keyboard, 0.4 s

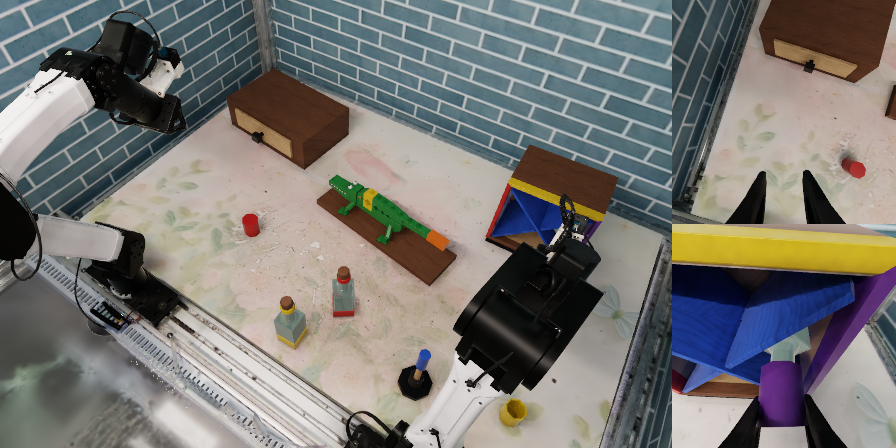R 413 723 500, 48 40 78, 87 -6 -50, 33. L -317 591 719, 19 82 54, 94 1 -34, 30. Camera 817, 0 78 62, 100 0 0

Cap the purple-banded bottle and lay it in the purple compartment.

R> w1 x18
